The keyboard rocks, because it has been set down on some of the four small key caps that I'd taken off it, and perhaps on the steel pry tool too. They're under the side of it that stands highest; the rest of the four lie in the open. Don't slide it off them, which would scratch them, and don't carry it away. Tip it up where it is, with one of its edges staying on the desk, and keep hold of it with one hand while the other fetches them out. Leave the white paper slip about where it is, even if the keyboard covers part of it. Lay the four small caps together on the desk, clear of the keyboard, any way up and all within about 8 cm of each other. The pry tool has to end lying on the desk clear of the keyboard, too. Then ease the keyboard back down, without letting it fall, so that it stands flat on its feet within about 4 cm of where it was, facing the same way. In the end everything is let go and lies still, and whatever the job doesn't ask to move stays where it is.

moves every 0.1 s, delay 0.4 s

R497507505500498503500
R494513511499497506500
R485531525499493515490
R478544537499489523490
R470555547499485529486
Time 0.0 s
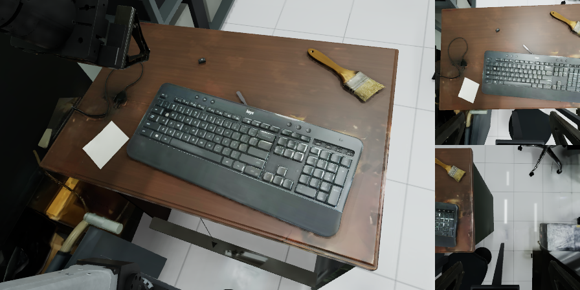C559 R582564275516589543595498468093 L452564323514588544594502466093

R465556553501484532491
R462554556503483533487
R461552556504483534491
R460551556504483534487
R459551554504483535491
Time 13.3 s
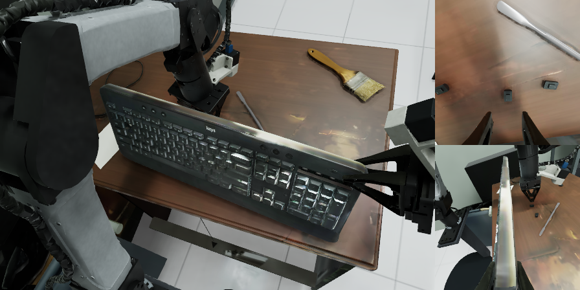C559 R525601290412533533542523588023 L469630339502600502580499440034

L499505493497502502500
L498504494497502502500
R501501501 L498503494497501502500
R501501501 L498501496
L499500497
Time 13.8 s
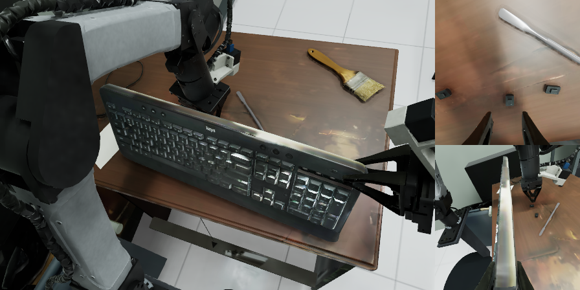C559 R525600290412533533542523588023 L470630340502600503580500440034

L499499498
hold
hold
L501499501
L501499502
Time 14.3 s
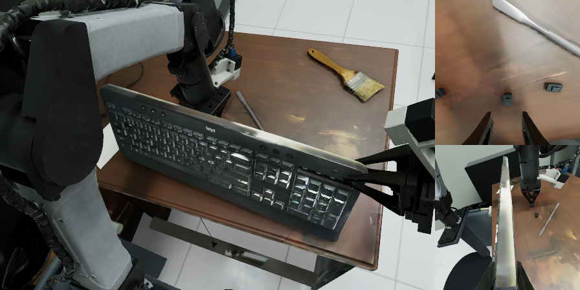C559 R525600290412533533542522588023 L469631338500600500579500439034

L501499502
L501499502
L501499502
L501499502
L501499502
L501499502
L501499502
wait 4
L500506499
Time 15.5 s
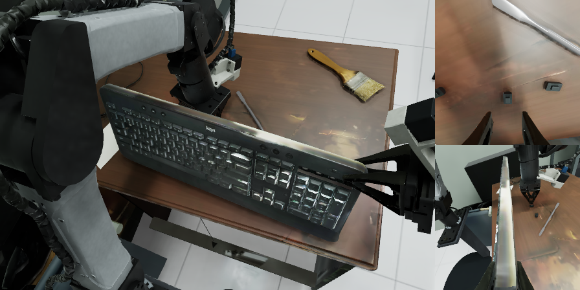C559 R525600290412533533542523588023 L469631338500600500579500438034

L500511499
L500515499500499499500
L500515498
L499514496
L499513497
L499513497500498500500
L499514497
L499513496
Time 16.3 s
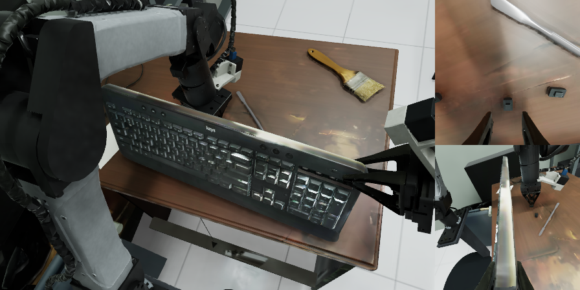C559 R525600291412533533542523588023 L469634339500600500579500438034

L500512496
L500509496
L499508497
L499506496
L498506496
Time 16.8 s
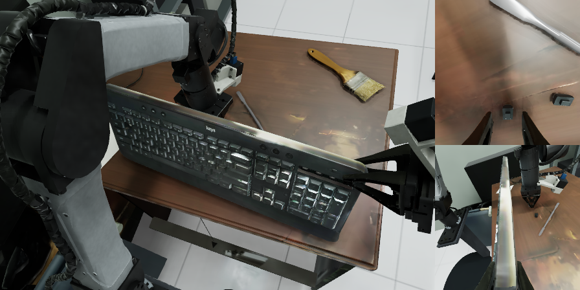C559 R525600291412533533542523588023 L469637339500600501579500439034

L498506495
L498506495
L499505496
L500502499
L500501500500499499472
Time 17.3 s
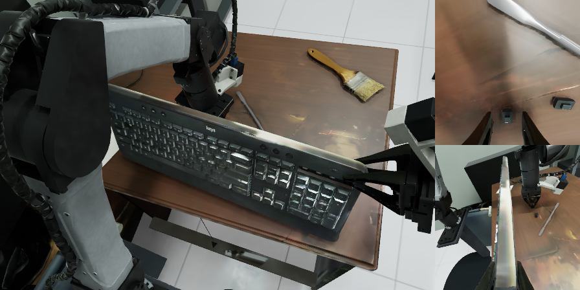C559 R525600291412533533542523588023 L470638339500600501579500439034

L500500500499499499472
L500500499499500500486
hold
hold
hold
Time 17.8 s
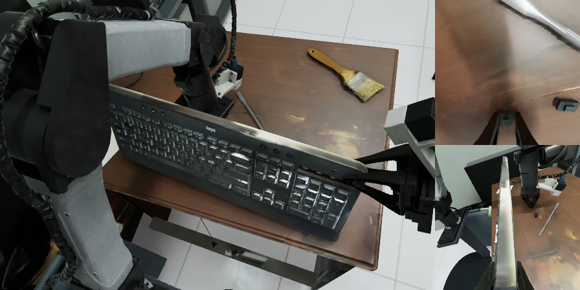C559 R525600291412533533542523588023 L469639338500600500580500440015

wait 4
L499494500
L499487500
L500480500
L501475502
L498476514504500498490
L494477525506500497490
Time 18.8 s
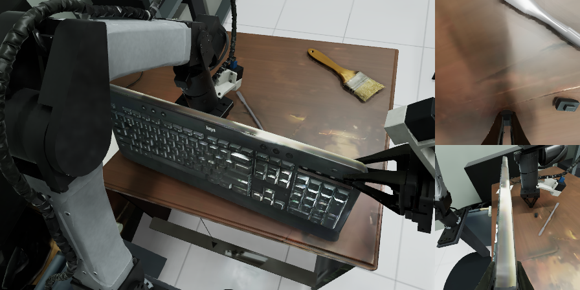C559 R525601291412533534542523588023 L469639337500600499580500440010

L491479537507500496490
L487483544507501495490
L486489545506502495490
L490493531504503496490
L492493531504503496490
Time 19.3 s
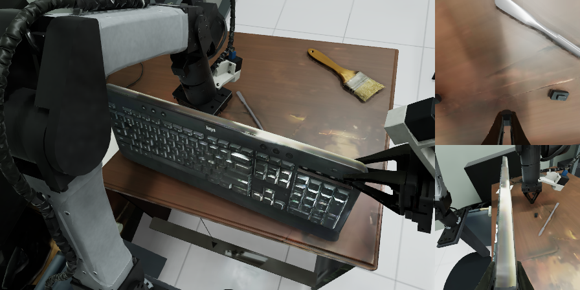C559 R525601291412533534542523588023 L469633341500600500580500440010

L492492534504503496490
L490492543505503495490
L491493533505502496490
L490495532504502496490
L492495532504503496490
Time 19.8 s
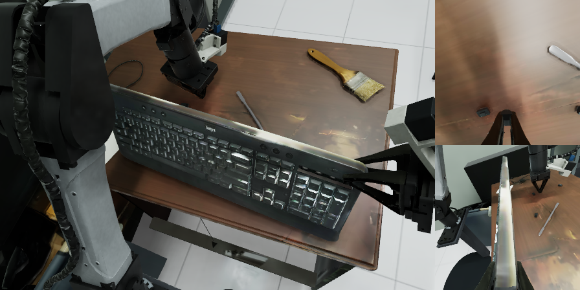C559 R525601291412533534542523588023 L464630356503600506581501441010

L492496539505503495490
L491497533504503496490
L493503522503502497490
L496507514503503497490
L499510510502503497490
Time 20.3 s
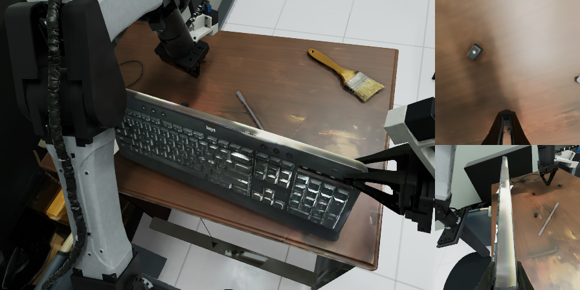C559 R525601291412533534542523588023 L459630371506599511581501441010

L499509512503502497490
L499506512504502497490
L499503513505501497490
L500500513506501497490
L500502512505501498490
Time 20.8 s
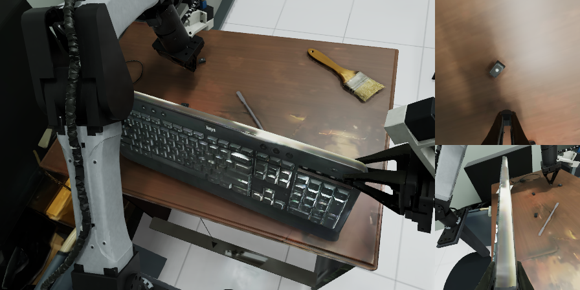C559 R525601291412533534542523588023 L457634376508599510580500441010

L500505509504501498490
L500508508503501498490
L500506507503501498490
L500505506503501498490
L500502505503501498490
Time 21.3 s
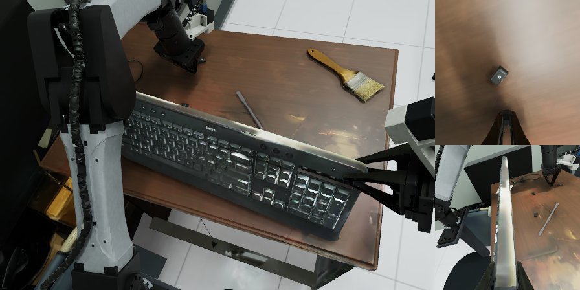C559 R525601291412533534542523588023 L457636378508599511580500441010

L500501505503501498490
L500500505503501498490
L500500505503501498490
L499499504503501498490
L499498504502501499515
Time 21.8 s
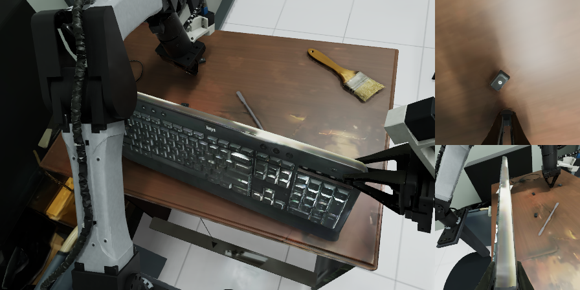C559 R525601291412533534542523588023 L457638378508599511580500441010

L499498504502501499515
L499498504502501500513
L499499501
hold
hold
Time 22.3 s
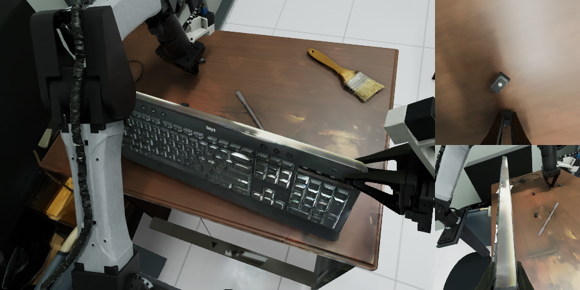C559 R525601291412533534542523588023 L457639379510599512580499440017

L500497500
L500497500
L500497500
L500498500
L500497500
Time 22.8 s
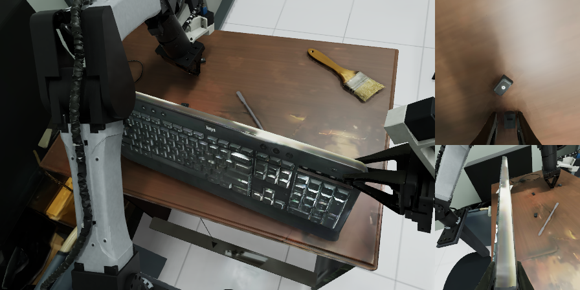C559 R525601291412533534542522588023 L456639380510599514580500439024

L500498500
L500497500
L500497501
L500497501
L500498501
L500498501
L500498501
L500498501
L500498501
L500498501
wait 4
L500491500
L500484500
L500477500
L500472499
L499478491499497501500
L498484484497494501500
L495488466494487502500
L493491453491480504500
L492495446490476505508
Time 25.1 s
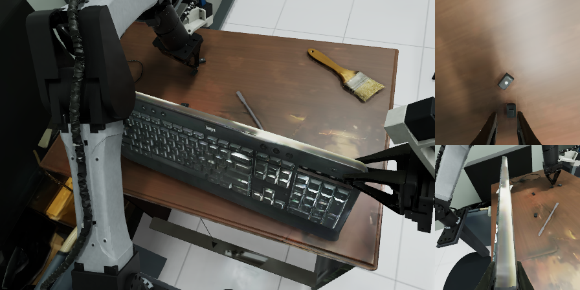C559 R525601291412533534542522588023 L457634380510598514580500439024

L492498450492474506508
L493503457493476505510
L496506464495479505507
L499505476497485504506
L500504484499489504500
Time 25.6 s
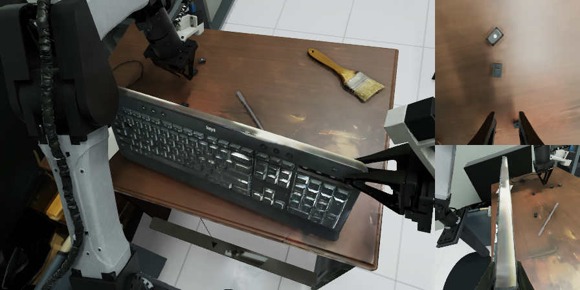C559 R525601291412533534542522588023 L454630366507600506589497454029

L501501492500493503500
L501500496501496503500
L502500497501498503500
L502500497501498503500
L502500497
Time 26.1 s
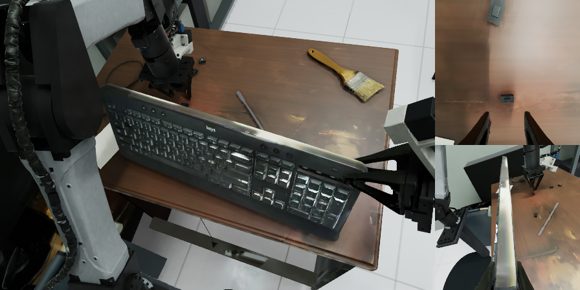C559 R525601291412533534542522588023 L452631354503600499596496473039

L502499496
L502499497
hold
hold
hold
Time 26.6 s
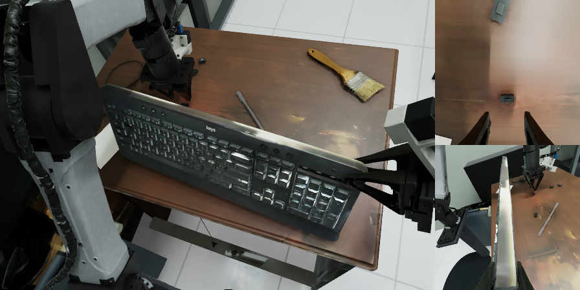C559 R525601291412533534542522588023 L453631354502600499597498476039

hold
hold
hold
L500507500
L500512501
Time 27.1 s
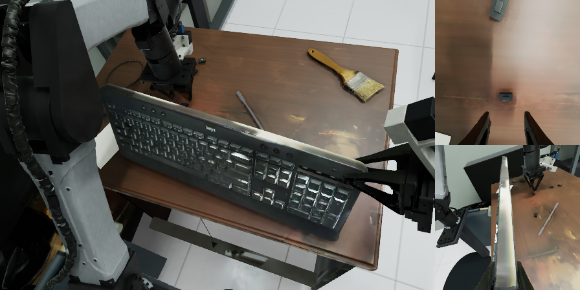C559 R525601291412534534542522588023 L453631353500600500597500477039

L500515501
L500512502
L500513502
L500515501
L499517500
L499519499
L499518499
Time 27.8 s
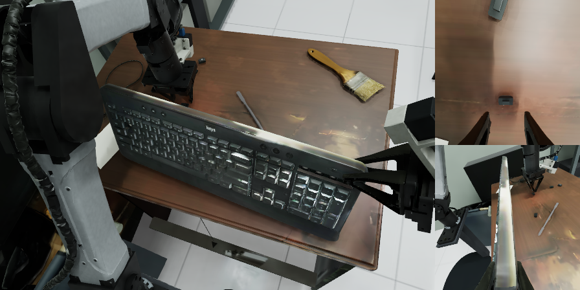C559 R525601291412534534542522588023 L453633353501600501597500477039

L499519499497501500500
L499518499497501500500
L499517498496500500500
L499517497496500501500
L499517496495501501500
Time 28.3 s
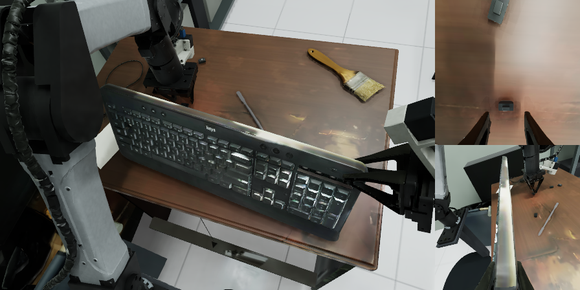C559 R525601291412534534542522588023 L453634354501600503597500477039

L499516496496501501500
L499516496495501500500
L499514497496500500500
L500508498
L500501500500500500470
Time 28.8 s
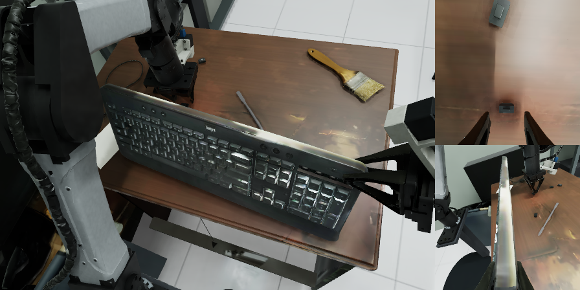C559 R525601291412534534542522588023 L453635354501600503597500477039

L500498501501500500470
L500498501501500499483
L500498501500500499493
L500498501500500500493
L501498500500501500493
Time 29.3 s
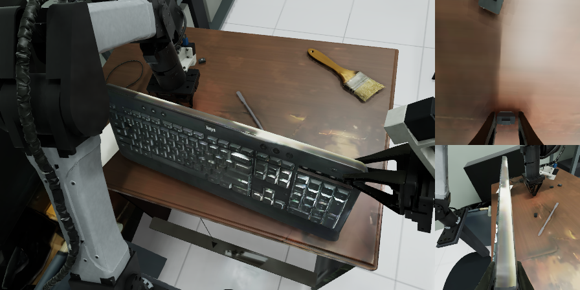C559 R525601291412534534542522588023 L453639353500600499597500477021

hold
hold
hold
hold
hold
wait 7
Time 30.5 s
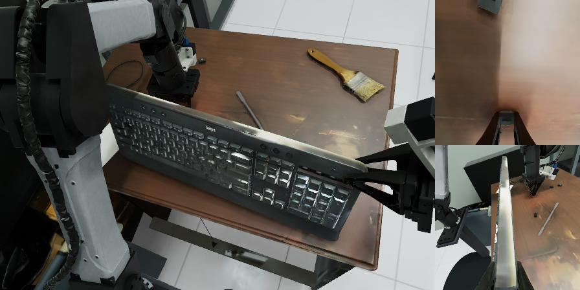C559 R525601291412534534542522588023 L453639353500600499597500476017

L500493500
L500487501
L500480501
L500476500
L501480501501496500490
L503483503502492500490
L506486509504484500490
L509487513505478500490
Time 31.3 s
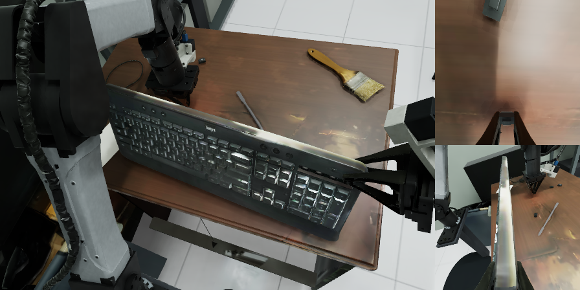C559 R525601291412534534542522588023 L453636354500600499597500476017

L511488516505474501490
L511491517505472501490
L510496516503470502490
L508503514501469502490
L508508513500469503490
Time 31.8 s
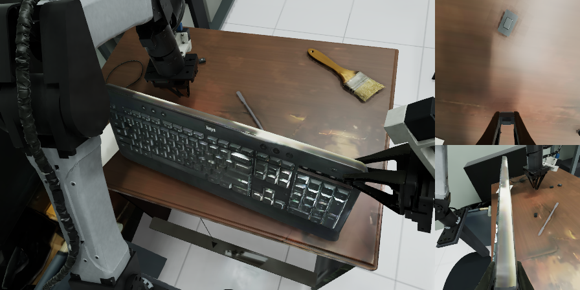C559 R525601291412534534542522588023 L455631357500600502599500489017

L508508513501469503490
L508507515501469503490
L508507516502469503490
L508509518502469503490
L508511516501469503490
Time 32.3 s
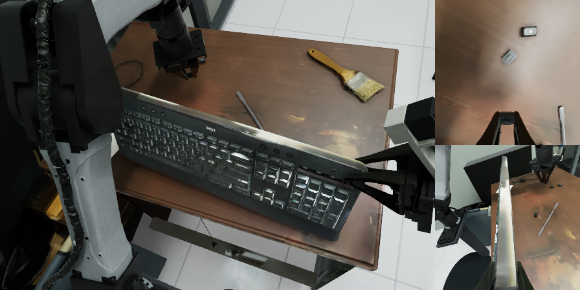C559 R525601291412534534542522588023 L460627365499600509598499521017

L507513515501469503490
L506514513501469504490
L503520507500476504490
L500524502499483504490
L498526498498488504490
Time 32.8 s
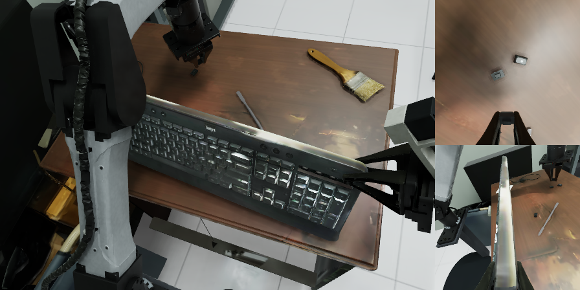C559 R525601291412534534542522588023 L466626373495599513585497552017

L497525500498492503490
L497525500498494503490
L498525500499496503490
L498522500499497503490
L498523500499498503490
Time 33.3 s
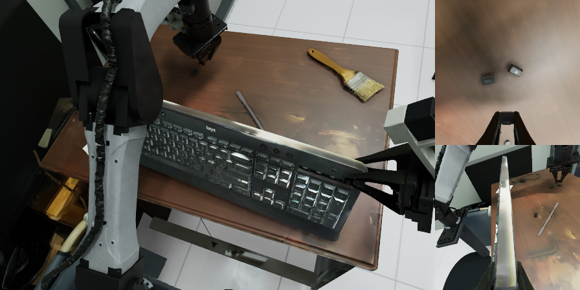C559 R525601291412534534542522588023 L468629377491599513572497569017

L498523500499498503490
L498523499499498503490
L497522497498498503490
L497519497498498503490
L497517498498498503490
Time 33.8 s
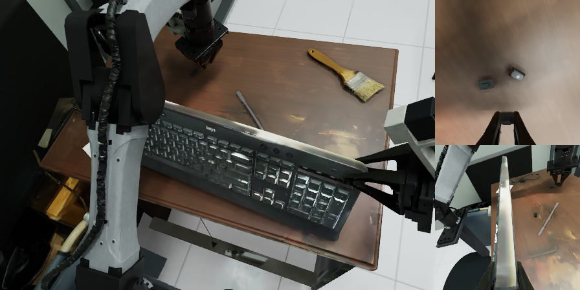C559 R525601291412534534542522588023 L468632377491599513570497571017

L497517497498498503490
L497517497498498503490
L498515497498498503490
L499510498499499502515
L500503500500500501515
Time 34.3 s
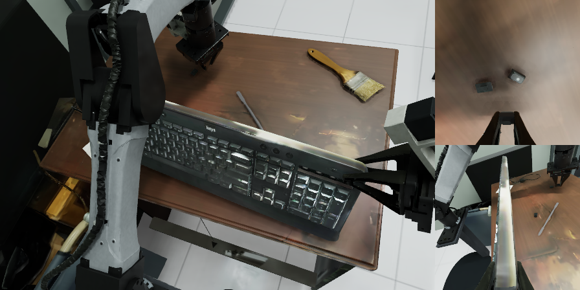C559 R525601291412534534542522588023 L468634378491599513570497571017

L500499501501500501512
L500497501
L500497501
L500497500
L500498500
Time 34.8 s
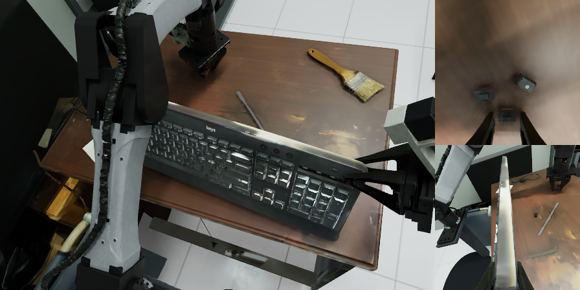C559 R525601291412534534542522588023 L468639377488599511569500572030

L500498500
L500498500
L500498500
L500498500
L500498500
L500498500
L500498500
L500498500
L500497500
L500497501
L501497501
L500497501
L501497501
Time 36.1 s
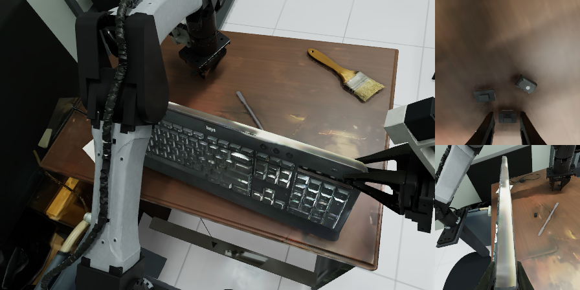C559 R525601291412534534542522588023 L468639377488599511569501572030

L500497501
L500497501
L500497501
L500497501
L500497501
L500497501
L500497501
L500497501
L500497501
L500497501
L501498501
L500498501
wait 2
L500491500
L500484500
L500477500
L500473498
L502481488497500499500
L505490477495500498500
L513497455491500494500
L523501438487500491500
L532503429487500487500
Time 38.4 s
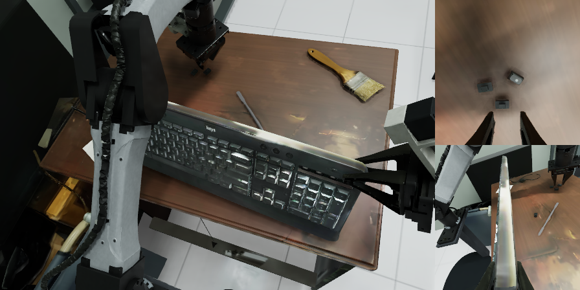C559 R525601291412534534542522588023 L468631378488598514569498572030

L537504429488500485500
L536510431488499485500
L534514436489498485500
L530517447490497486500
L526516455491497488500
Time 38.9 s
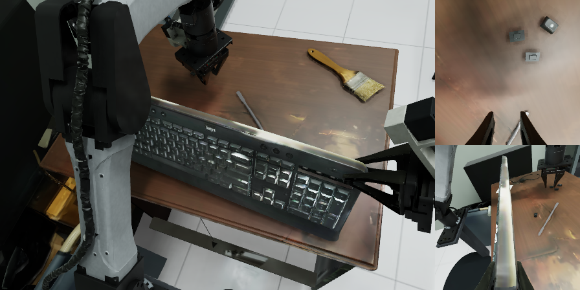C559 R525601291412534534542522588023 L473626358495600503570502571030

L520513470493497490500
L515511478494497493500
L510509487496498495500
L507509491496498497500
L505508492496499498500
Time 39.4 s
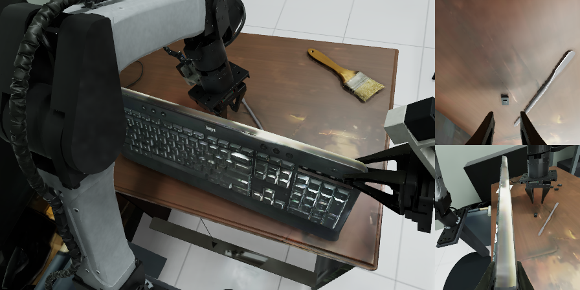C559 R525601291412534534542522588023 L483628336508599491571500571030

L503508493496499498500
L503508493496499499500
L503508493496499499500
L502508493497499499500
L501508494497499500500
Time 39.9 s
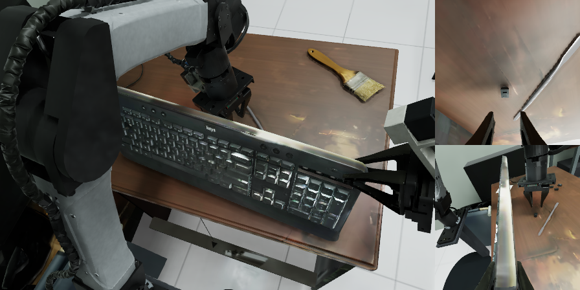C559 R525601291412534534542522588023 L485628333512599491570498572030

L500506496
L500503499
L500503500
L500503500
L500503500
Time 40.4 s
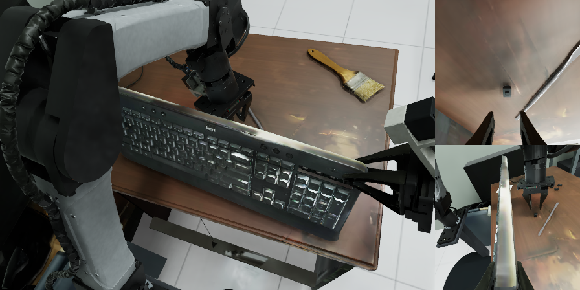C559 R525601291412534534542522588023 L486629332514598489569499572030

L499503500
L499503500
L499502500
hold
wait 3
L500506501
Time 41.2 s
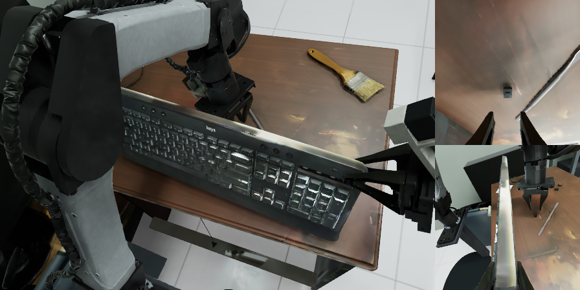C559 R525601291412534534542522588023 L486630332513598488569500573030

L500511501
L500515501
L499513500
L499511500
L499510500
L499510500
L499511499
L499510499
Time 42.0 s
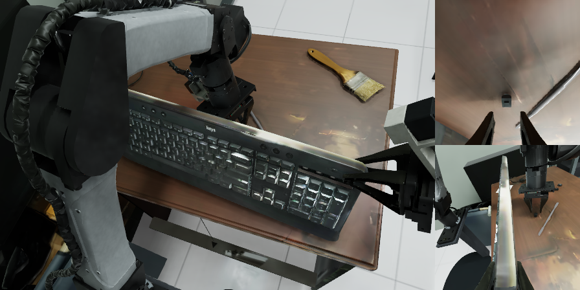C559 R525601291412534534542522588023 L486634332513598488569500573030

L498509499
L498506499
L498504499
L498503499
L498503498
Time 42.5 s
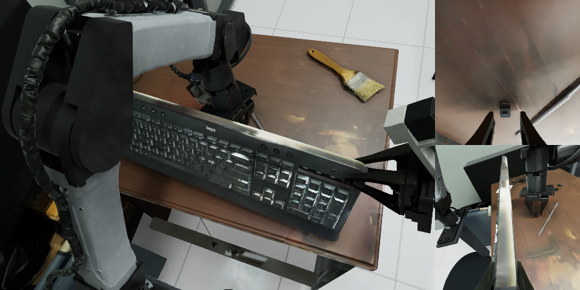C559 R525601291412534534542522588023 L486637332513598488569499573030

L498502498
L499501499
hold
hold
L500500500500501501475
